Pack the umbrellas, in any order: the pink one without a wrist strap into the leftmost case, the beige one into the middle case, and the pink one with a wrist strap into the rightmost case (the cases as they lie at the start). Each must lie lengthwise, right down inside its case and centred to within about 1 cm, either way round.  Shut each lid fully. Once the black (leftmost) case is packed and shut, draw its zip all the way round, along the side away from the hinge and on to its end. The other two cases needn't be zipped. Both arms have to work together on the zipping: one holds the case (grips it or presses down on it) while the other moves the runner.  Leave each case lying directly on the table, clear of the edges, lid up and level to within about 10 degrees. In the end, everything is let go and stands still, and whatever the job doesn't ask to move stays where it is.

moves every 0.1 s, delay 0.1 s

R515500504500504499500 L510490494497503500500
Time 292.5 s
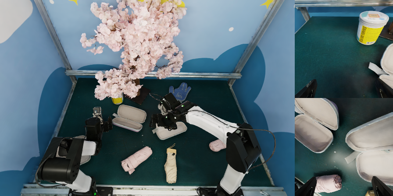C553 R519702351458589515590541514091 L439712373491544590600504508091

R529500507500509498500 L520481489494506500500
R542499509500512498500 L528471485492509500500
R534493508501510499500 L522476490494507500500
R533486508503511500495 L521492485489508501500
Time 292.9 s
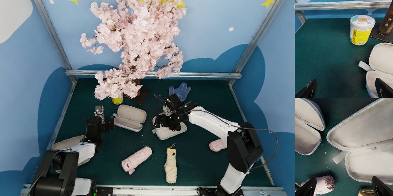C553 R527706353461591515592538507091 L445704371496545589600504502091

R535486507503512500495 L524507479485509501500
R543490505501514499500 L531506475484512502500
R535490506502512499500 L524498483490509501500
R535491504501512499500 L522497483490509501494
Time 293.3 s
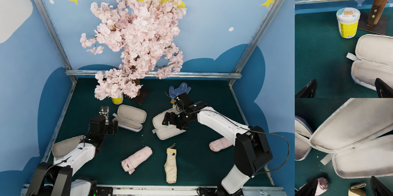C553 R538704355464591521593537496086 L452705365503555583600506492091

R537492501501513498500 L522499481489510502494
R544492500500515498500 L528498478488512502500
R536491501501513498500 L521496484492509501500
R536492499500513498494 L520497482492510502500
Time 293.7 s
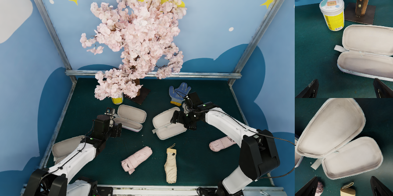C553 R549704357469592525592536484086 L460705359510564576598506482086

R538493496500514498494 L521498479490511503500
R545494495499516497500 L526495477490513503500
R551494495499518497500 L527493476489514503500
R550493494499518497500 L525495473489514504500
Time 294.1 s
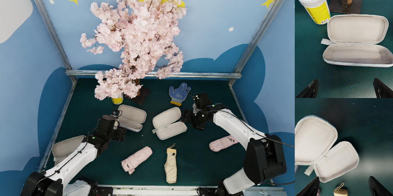C553 R561704357475592529589534470081 L467705353517571568595506471086

R546495492498517497500 L523497473488514504500
R545495490498518497494 L522498471488514505494
R545495489498518496494 L521497471488514505494
R542496488498517497500 L519498473489514505500
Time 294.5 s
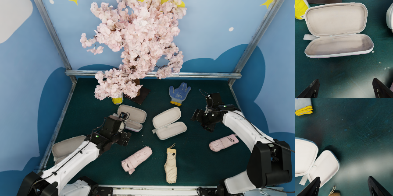C553 R576703357483593532583531454077 L474705345522579557590506457081

R543496487498518497500 L518499471488514506500
R544496485497519497500 L518501469487515507500
R539496485497518497500 L516501472488514507500
R540496484497518497500 L515501471488515508500
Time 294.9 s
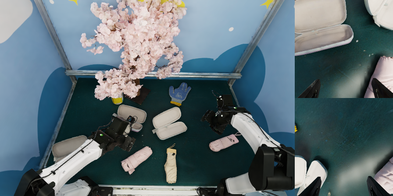C553 R590703354491594532574528439075 L481705337525585545583505444080

R540496482497519497500 L514500469487515509500
R537496482497517497500 L513500471489514508500
R537496480497518497500 L511499470489514508500
R534496480497517497500 L509500471489513508500
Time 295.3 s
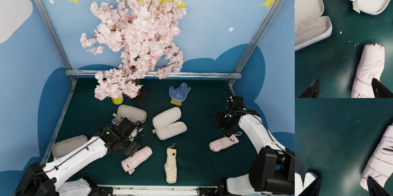C553 R602703351499595531562525426075 L486705329524591533573505432080

R533497479497517497500 L509499472489513508500
R522497483498512497500 L505499480492510506500
R517499485498510498500 L502499482493508505500
R515501486498509498500 L501499484494507505500
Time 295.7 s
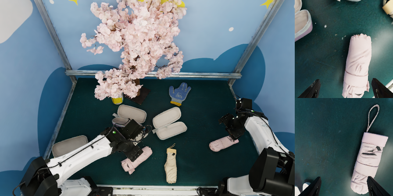C553 R611703348505596529551523417075 L489705322522595523565504424080

R516501486498510498500 L504498484494508505500
R515501486499509498500 L504498486494507504500
R513500489499507498500 L502498488495506504500
R512499490500507498500 L501498489495505503500
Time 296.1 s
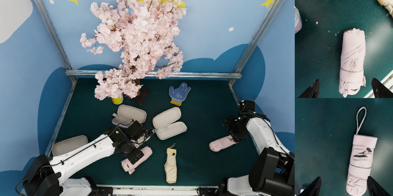C553 R614705345508596526545520413075 L490706319519597518560503420080

R511498493500506498500 L501497489496505503500
R511499492500506498500 L502497489496505503500
R511498493501506498500 L502497489496506503500
R508498494501505498500 L501497491496504503500
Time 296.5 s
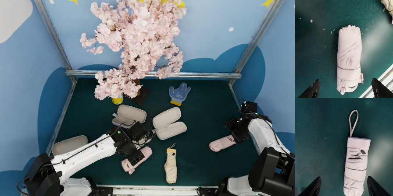C553 R617706343509596525541519411075 L491706317517597515557502418080

R506497495501504498500 L500498493497503502500
R504496497501503498500 L500497495498502502500
R503495497 L500497495498502501500
R503495496 L500497496
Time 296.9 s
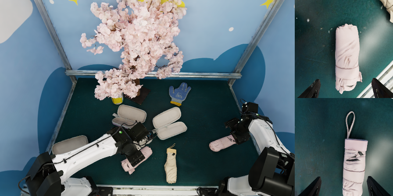C553 R618706343510596525539519410075 L491706316516598513556502417080

R503495496 L500497496
R502496497 L500498497
R502498497 L499499497
R501500497
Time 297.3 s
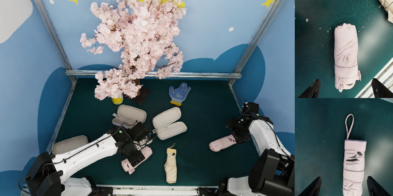C553 R619705342512596526538520410075 L491705315516598512555501417080

R500501497
hold
hold
hold
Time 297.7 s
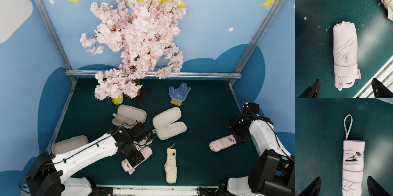C553 R619705342512596526537520409075 L491705315516598511554501416080

hold
hold
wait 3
R490503492500498500500 L504514503
R481506484500497500500 L507529504
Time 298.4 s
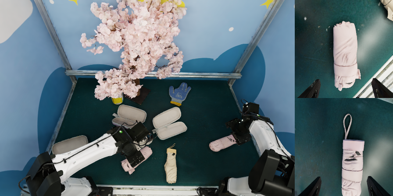C553 R619705341512596525537519409075 L491705315516598511554501416080

R477506482500496500500 L507537505
R484516492501497500500 L504541502
R493525500 L505535503
R499532505 L505530504
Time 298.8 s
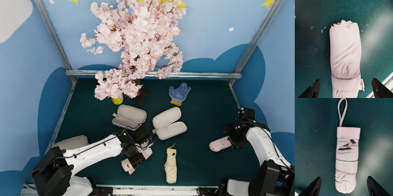C553 R613709335511596525539519410075 L492715315514598510554501416080

R500521510 L504521503
R501517513503499499500 L502517502
R501515514503499499500 L501514501
R501517511 L498516499
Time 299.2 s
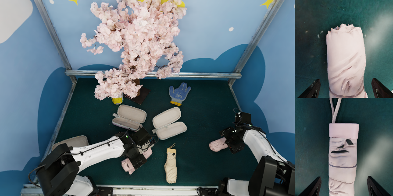C553 R613716335511596524539518410075 L494720317516598512554501416080

R500517509 L497516498
R500513509 L496515497
R500512509 L496511497
R500512508 L496509497
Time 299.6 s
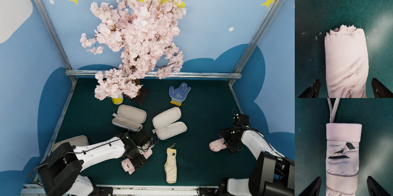C553 R613720336511596524539518410075 L494722317517598512554501416080

R499513506 L496508497
R499513506 L495509496
R499510506 L495509496
R499507506 L496507497
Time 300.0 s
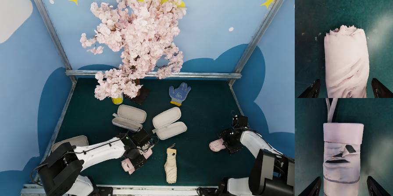C553 R613722336511596525539519410075 L494723317517598512554501416080

R499505506 L498504499
R499504505
R499504504500499500495 L499501500500499500495
R499505504500499500495 L499500499500499500495
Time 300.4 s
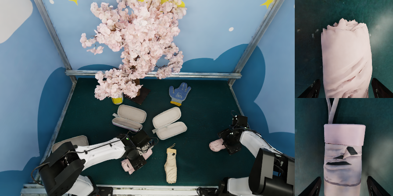C553 R614723336511596525539519410074 L493724316516598511554501416079

R499504503500499500490 L499500500500500500490
R499502503500499500490 L500500500500500500490
R499501502500499500490 L500499500500500500490
R499500501500500500490 L500499500500500500490
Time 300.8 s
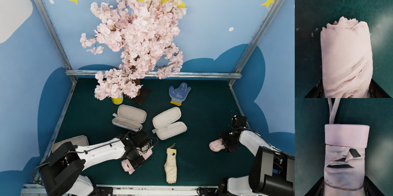C553 R613724337511596525539519410061 L493725316516598511554501416065

R500500500500500500490 L500499500500500500490
R500499500500500500490 L500499500500500500490
R500499500500500500490 L500499501500500500490
R500500500500500500490 L500499501500500500490
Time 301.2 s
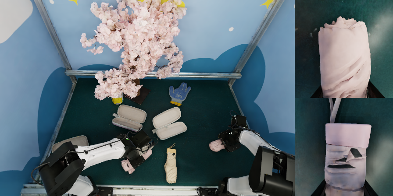C553 R613724337511596525540519410049 L493724316516598511554500416053

R500500500500500500490 L500499501500500500490
R500499500500500500490 L500499501500500501495
R500500500500500500495 L499499501500500501495
R500499500500500500495 L500499501500500500495
